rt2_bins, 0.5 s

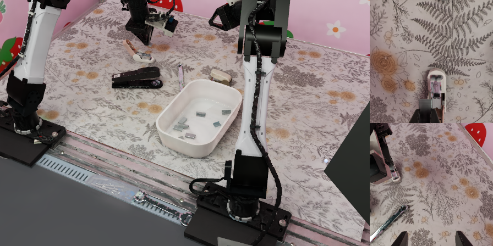R 489 -27 174, 23 79 -57, 95 -30 -2, 48. L 431 191 76, 16 -4 -99, -98 -12 -15, 11. Camera -535 -444 795, 65 34 -69, 45 -89 -2

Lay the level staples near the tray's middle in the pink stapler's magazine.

0 128 128 128 128 128 128 129 129 135 120 130 130 133 231
